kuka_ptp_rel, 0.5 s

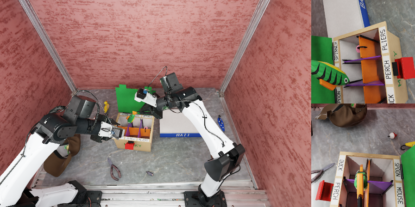R joints 29 98 111 -63 -43 -43, 295 0 335, 7 82 -57, 100 -3 7, 3. L joints -31 69 88 -70 19 73, 212 107 317, 33 -59 -73, -83 19 -53, 37. Camera -117 -56 892, 63 0 -77, 0 -100 1

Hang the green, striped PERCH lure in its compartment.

R: PTP_REL {A1 2.70, A2 2.52, A3 2.67, A4 -3.57, A5 4.78, A6 1.38}
R: GRIP(0.0)
L: PTP_REL {A1 -2.90, A2 -4.91, A3 -6.35, A4 2.16, A5 -2.90, A6 2.68}
L: GRIP(37.9)
